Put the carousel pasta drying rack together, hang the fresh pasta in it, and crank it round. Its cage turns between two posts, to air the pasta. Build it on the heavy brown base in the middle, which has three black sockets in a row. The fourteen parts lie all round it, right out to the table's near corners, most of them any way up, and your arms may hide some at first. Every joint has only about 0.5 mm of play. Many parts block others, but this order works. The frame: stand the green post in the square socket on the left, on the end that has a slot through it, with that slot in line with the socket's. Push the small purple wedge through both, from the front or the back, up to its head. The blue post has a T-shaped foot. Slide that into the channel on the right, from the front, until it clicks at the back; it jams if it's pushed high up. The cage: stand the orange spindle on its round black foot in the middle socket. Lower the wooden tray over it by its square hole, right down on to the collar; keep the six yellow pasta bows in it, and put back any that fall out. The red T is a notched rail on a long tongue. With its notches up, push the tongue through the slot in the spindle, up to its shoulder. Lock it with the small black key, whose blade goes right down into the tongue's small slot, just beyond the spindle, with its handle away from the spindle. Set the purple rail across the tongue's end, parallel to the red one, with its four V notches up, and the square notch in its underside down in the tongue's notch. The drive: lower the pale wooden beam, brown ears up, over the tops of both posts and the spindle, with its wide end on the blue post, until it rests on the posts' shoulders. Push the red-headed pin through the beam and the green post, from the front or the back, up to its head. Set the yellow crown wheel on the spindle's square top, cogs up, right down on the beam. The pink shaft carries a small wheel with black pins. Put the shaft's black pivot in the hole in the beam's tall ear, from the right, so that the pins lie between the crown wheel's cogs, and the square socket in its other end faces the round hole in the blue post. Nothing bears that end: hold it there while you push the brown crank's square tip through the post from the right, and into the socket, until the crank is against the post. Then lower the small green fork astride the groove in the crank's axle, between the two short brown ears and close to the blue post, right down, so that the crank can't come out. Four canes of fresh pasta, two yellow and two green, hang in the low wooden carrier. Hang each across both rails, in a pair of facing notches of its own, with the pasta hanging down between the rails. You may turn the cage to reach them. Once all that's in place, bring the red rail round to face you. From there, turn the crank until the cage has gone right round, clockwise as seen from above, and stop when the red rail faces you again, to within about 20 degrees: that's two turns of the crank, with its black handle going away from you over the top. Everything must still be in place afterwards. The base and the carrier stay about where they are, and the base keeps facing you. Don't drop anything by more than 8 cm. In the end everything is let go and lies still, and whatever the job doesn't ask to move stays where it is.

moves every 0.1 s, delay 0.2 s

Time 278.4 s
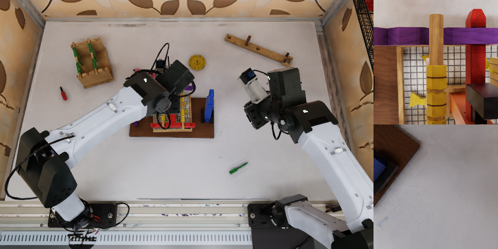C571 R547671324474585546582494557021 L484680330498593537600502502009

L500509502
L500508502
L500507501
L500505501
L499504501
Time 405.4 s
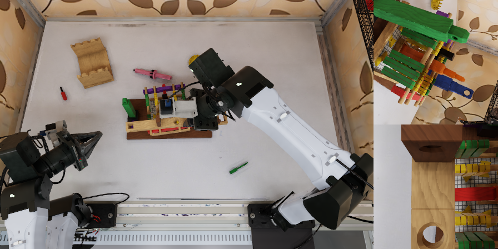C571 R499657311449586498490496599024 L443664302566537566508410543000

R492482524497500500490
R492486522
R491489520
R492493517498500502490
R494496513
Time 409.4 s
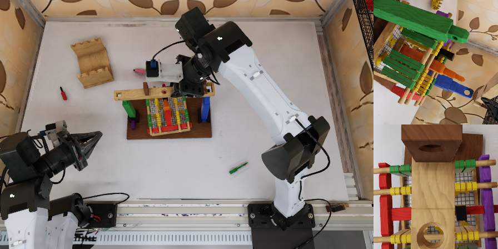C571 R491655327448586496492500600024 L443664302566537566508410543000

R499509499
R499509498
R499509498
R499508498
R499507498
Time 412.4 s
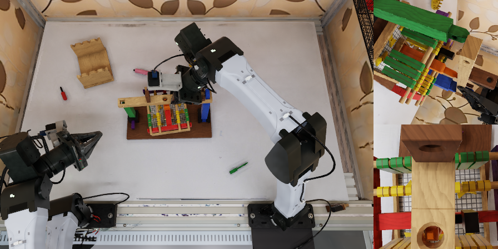C571 R491667327449586495491501600024 L443664302566537566508410543000

R501497500
R500498500
hold
hold
hold
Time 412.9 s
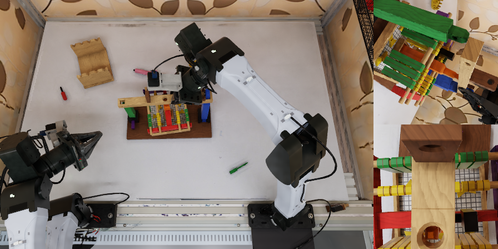C571 R491667327449586496491500600024 L443664302566537566508410543000

R501500501
R502500502500501500490
R502500503500502500490
R502499504
R501499504500503501490
R501499505500504501490
R501499506500504501490
R502500506500504500490
R502500506500504500490
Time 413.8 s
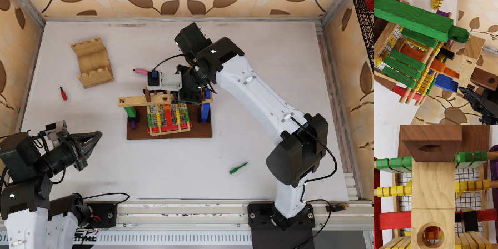C571 R491667328449586497493500600024 L443664302566537566508410543000

R502500507500505500490
R502500506500504501490
R502500506500504501490
R502500505
R501500504
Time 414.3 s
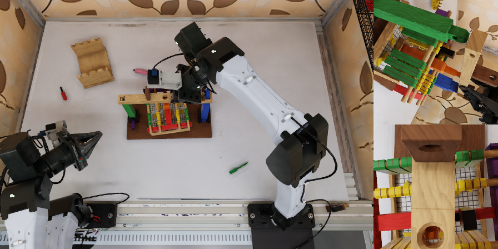C571 R491667328449586498496500600024 L443664302566537566508410543000

R502500504
R502501504
R501501503
R501500502
R501500502
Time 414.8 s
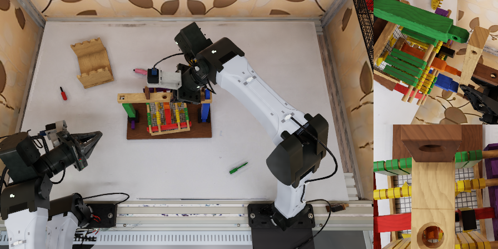C571 R491667329449586498498500600024 L443664302566537566508410543000

hold
hold
hold
hold
hold
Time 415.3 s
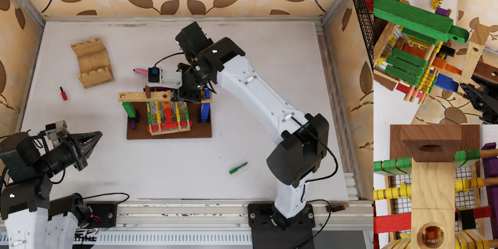C571 R491667329448586499498500600024 L443664302566537566508410543000

R499501498
R498502497500499499490
R498502497
R498502498
R499503499
R499504499
R498505499
R498505499
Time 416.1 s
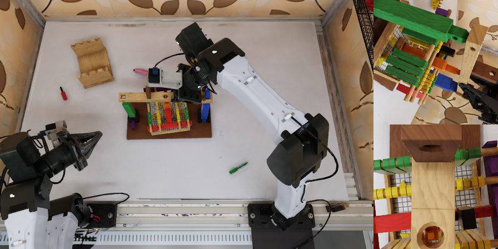C571 R491668329449586499499500600024 L443664302566537566508410543000

R498505499
R498505499501499499490
R498504499
R498505499
R498506498
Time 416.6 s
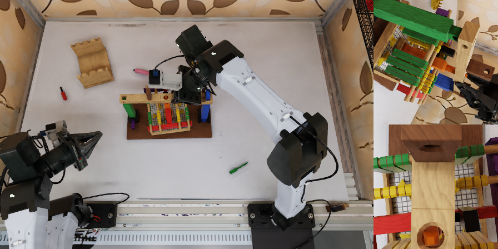C571 R491670329449586499499500600024 L443664302566537566508410543000

R498507498
R498506499
R497506499
R497505499
R497504499
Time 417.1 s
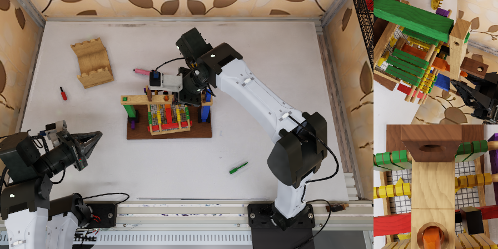C571 R492672329450586499499500600024 L443664302566537566508410543000

R497502499
R498502498
R498502498
R498502498
R498502498
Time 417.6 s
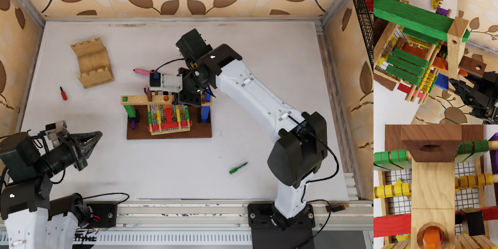C571 R491672329449586499499500600024 L443664302566537566508410543000

R498502498
R499502499
R500502499
hold
hold
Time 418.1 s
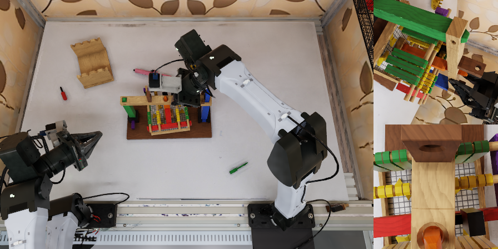C571 R491673329450586500498499600024 L443664302566537566508410543000

R500502499
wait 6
R500502499499500499514 L492505508498502505530
R500501499499500500512 L484509515496504510530
R500501500499500500510 L475514523493507515520
L473515525494510518500
L479512518496509517500
R506492502 L478514516496510518500
R511485502500501500500 L476514516496510520500
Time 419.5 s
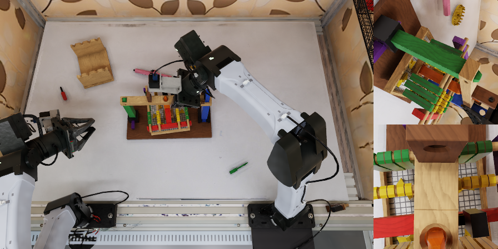C571 R491673329450586499498500600035 L434669313563553557521418553029

R512482503 L477513515495508517500
R515472501 L476517516493509518500
R518464498501502503500 L474518516492509519500
R516464496502502504500 L477515514492508517500
R513464483501504509500 L475517514491508518500
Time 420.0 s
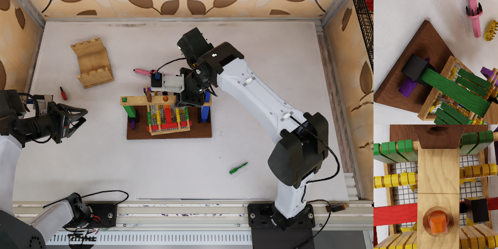C571 R494670328451587498498501600035 L425674321556568547543428554029

R508466471501505513500 L474518513490508519500
R505475471499505513500 L477516512490507516500
R497479472499508517500 L476518514489508517500
R489483472499510521500 L475519514488509518500
R488489475499509519500 L478516512489508516500
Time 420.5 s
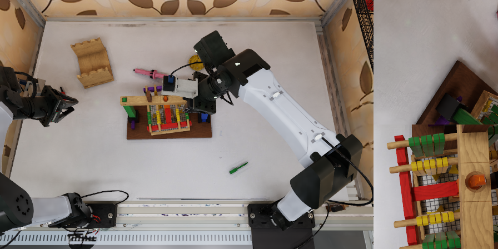C571 R500661319443582501503500600035 L415679330543582537560443556029

R482486478500510521500 L476518512489508517500
R478485484502512524500 L474519512487508518500
R481489487501511521500 L478516510488507516500
R480489493501511522500 L476518512488508517500
R479486502502512524500 L475518510487508517500
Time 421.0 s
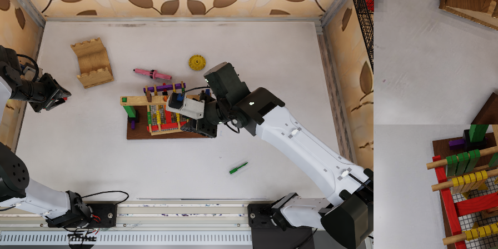C571 R498664305430571505514506599035 L404684341528592527574462555029

R482489502501510522500 L477515509488507515500
R485487507502510521500 L479515507488507514500
R486482513503509520500 L483514502488506513500
R489482514503508518500 L486512501489505511500
R491482512503506516500 L488511499489505510500
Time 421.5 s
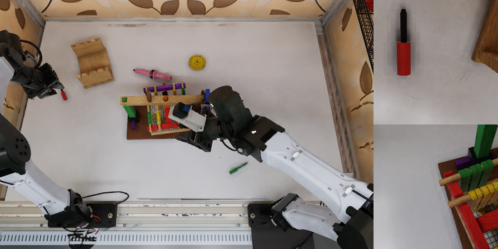C571 R494667303419557514524511596035 L395689349512598518583480552029

R493481510504505513500 L493509495490504507500
R495483512503505512500 L494508495491503506500
R497484513503505512500 L496508495492503505500
R499486514503505512500 L495509496492503505500
R499488513503504511500 L496509497492503504500
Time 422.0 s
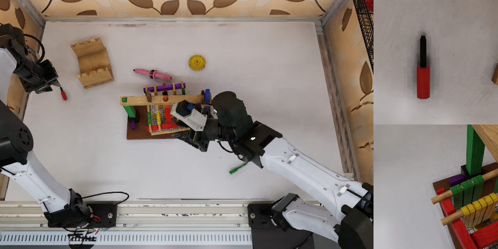C571 R492667305414548518528514595035 L391691351504599513586490550029

R500487514503504510500 L498508495492502503500
R499487515502504510500 L500507493493502502500
R499489513502503508500 L502506491493502501500
R499492510501503506500 L503505491494502501500
R499494507501502504500 L503505491494502501500
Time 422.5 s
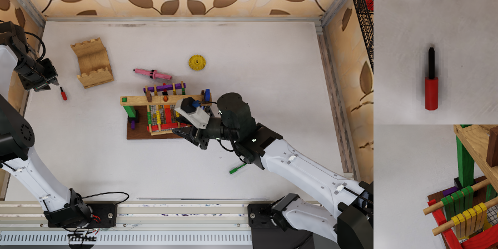C571 R493665308411541522530515594035 L389692353501599511587493549029

R499496506501502503500 L503505492494501501500
R499496506501501503500 L502505493495501500500
R499496506501501503500 L501504495496501500500
R500497505 L500502497
R500498504
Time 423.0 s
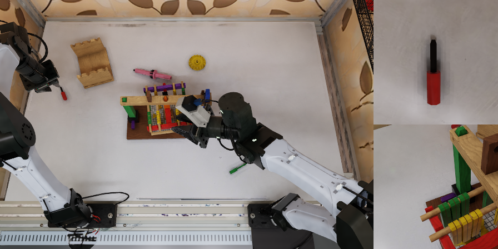C571 R492664309411538523530515594035 L390693351501600506588496548029

R500499502
hold
hold
hold
hold
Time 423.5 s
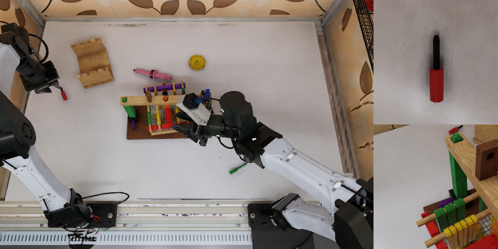C571 R492664310410537523531515594035 L390693350501600505588497548029

L501510501
L501520502501499501500
L501530502
L501534501
L500529503
L499524505
L499520505
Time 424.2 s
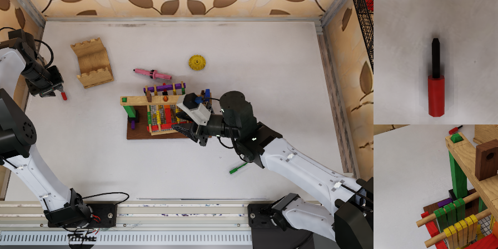C571 R492664310410537523531515594035 L391701350501600504588497547029

L500519503
L500518501
L500517500
L500516500
L500513500
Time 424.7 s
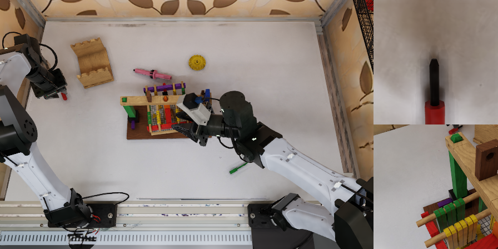C571 R492664310410537523531515594035 L390706351500600506588497547029

L501513499
L501513499
L501512498
L501510497
L501508497
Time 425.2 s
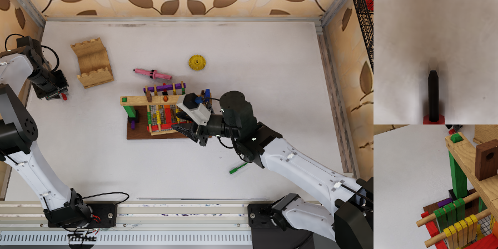C571 R492664310410537523531515594035 L390709352500600506588497547029

L501507497
L501507497
L501507497
L501506497
L500503499
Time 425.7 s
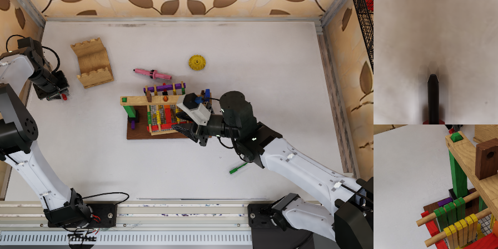C571 R492664310410537523531515594035 L390710351500600506588497547029

hold
hold
hold
hold
hold
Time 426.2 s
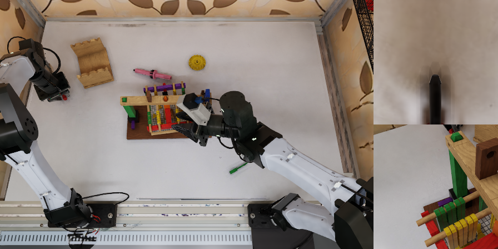C571 R492664310410537523531515594035 L390711351500600506587497548029

L500500499500500500470
L500500499500500500470
L500500500500500500488
L500500500500500500488
L500500500500500500489
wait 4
L501491499
L501481499
L509470492500502500490
L517458485501503501490
L525454478503505501490
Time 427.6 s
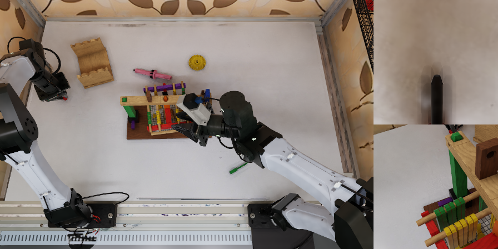C571 R492664310410537523531515594035 L391710350500600504587498548012

L529453473504505501490
L529459471504505501490
L519471480503503501490
L519476479503503501490
L520476477503504501490
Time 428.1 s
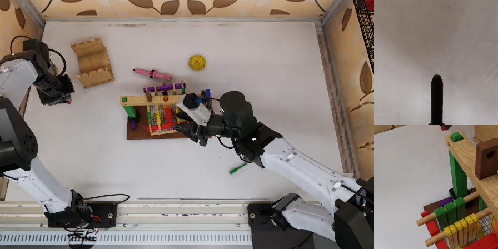C571 R492664310410537523531515594035 L402699341500600506591498542012

L525473471504505501490
L519472481505504501490
L519473480505504501490
L521476477504504501490
L526477468503506501490
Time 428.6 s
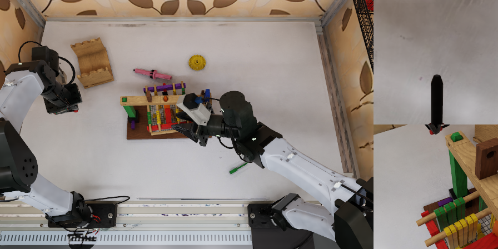C571 R492664310410537523531515594035 L410693332500600507593498536012

L520478476503505501490
L520477477504504501490
L522480476504504501490
L528480469503506501490
L521481475503505501490
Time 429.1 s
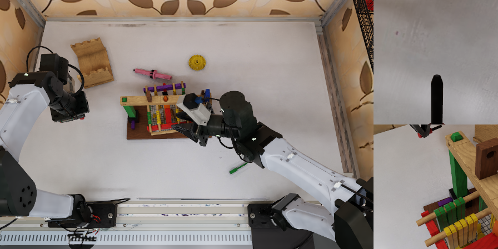C571 R492664310410537523531515594035 L420688322499600509596498528012

L521481478503504501490
L523482478503504501490
L530482473502506501490
L522483479503504501490
L523483482503503501490
